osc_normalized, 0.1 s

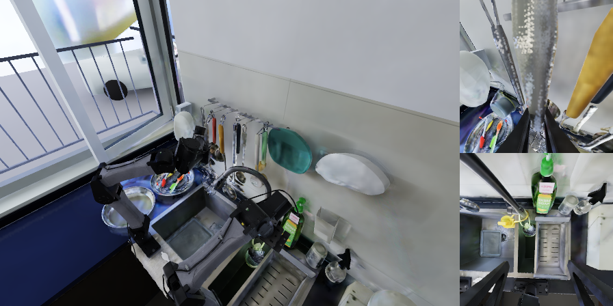R 273 -265 315, 45 3 -89, 4 -100 -2, 92. L 358 121 453, 92 34 -18, 34 -94 -6, 20. Camera -95 -428 984, 57 52 -63, 67 -74 -1

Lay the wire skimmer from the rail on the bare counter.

[0.000, 0.000, 0.000, 0.000, 0.000, 0.000, -1.00, 0.000, 0.000, 0.000, 0.000, 0.000, 0.000, 1.00]
